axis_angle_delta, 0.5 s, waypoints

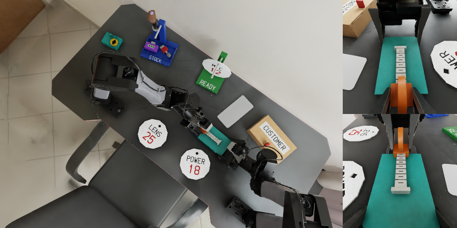R 165 -148 17, 2 89 -45, 100 -2 0, 82. L 168 -27 40, -1 -85 -53, -100 2 -1, 30. Camera -6 7 952, 15 12 -98, 63 -78 0

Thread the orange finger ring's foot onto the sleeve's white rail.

right position: 0.0 0.0 0.1; rotation: -0.78 0.36 -0.52 0.3; gripper: 6.5
left position: -0.2 -2.0 0.2; rotation: -0.07 0.99 0.11 0.6; gripper: 2.7
